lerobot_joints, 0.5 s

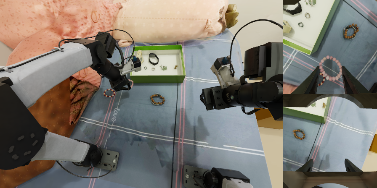R joints 3 70 58 -54 -6 -15, 276 -198 160, 39 13 -91, 34 -94 1, 82. L joints -5 95 68 -54 19 50, 320 148 101, 12 -33 -93, -84 -53 8, 54. Camera 64 -5 565, 41 15 -90, 17 -98 -8
{"right_j1.pos": 3.2, "right_j2.pos": 70.0, "right_j3.pos": 57.7, "right_j4.pos": -54.5, "right_j5.pos": -5.9, "right_j6.pos": -15.4, "right_grip.pos": 88, "left_j1.pos": -5.0, "left_j2.pos": 95.2, "left_j3.pos": 67.9, "left_j4.pos": -53.6, "left_j5.pos": 18.6, "left_j6.pos": 50.3, "left_grip.pos": 59}

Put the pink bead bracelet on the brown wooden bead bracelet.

{"right_j1.pos": -2.0, "right_j2.pos": 69.7, "right_j3.pos": 56.1, "right_j4.pos": -55.7, "right_j5.pos": -8.6, "right_j6.pos": -19.6, "right_grip.pos": 89, "left_j1.pos": -17.8, "left_j2.pos": 94.6, "left_j3.pos": 66.1, "left_j4.pos": -51.9, "left_j5.pos": 18.8, "left_j6.pos": 44.2, "left_grip.pos": 54}
